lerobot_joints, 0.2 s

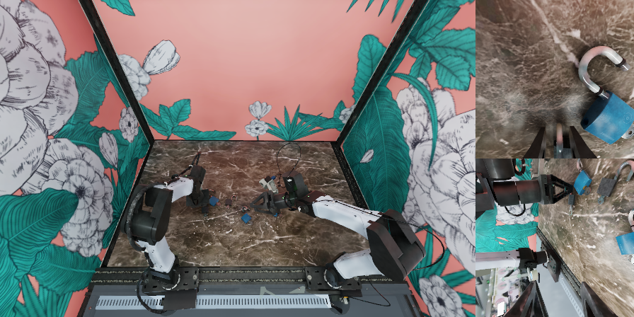R joints 32 83 43 -3 -52 49, 226 -14 157, -2 91 -42, 8 -42 -90, 46. L joints -16 100 54 -33 3 -20, 313 223 19, 16 -9 -98, 11 -99 11, 23. Camera -122 62 875, 64 -1 -77, -1 -100 1
{"right_j1.pos": 32.4, "right_j2.pos": 82.8, "right_j3.pos": 42.8, "right_j4.pos": -3.3, "right_j5.pos": -51.5, "right_j6.pos": 49.4, "right_grip.pos": 50, "left_j1.pos": -16.2, "left_j2.pos": 99.7, "left_j3.pos": 53.7, "left_j4.pos": -33.2, "left_j5.pos": 3.3, "left_j6.pos": -19.7, "left_grip.pos": 25}

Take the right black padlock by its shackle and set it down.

{"right_j1.pos": 32.4, "right_j2.pos": 82.8, "right_j3.pos": 42.8, "right_j4.pos": -3.3, "right_j5.pos": -51.5, "right_j6.pos": 49.4, "right_grip.pos": 51, "left_j1.pos": -15.7, "left_j2.pos": 93.9, "left_j3.pos": 56.8, "left_j4.pos": -41.5, "left_j5.pos": 3.2, "left_j6.pos": -19.3, "left_grip.pos": 26}
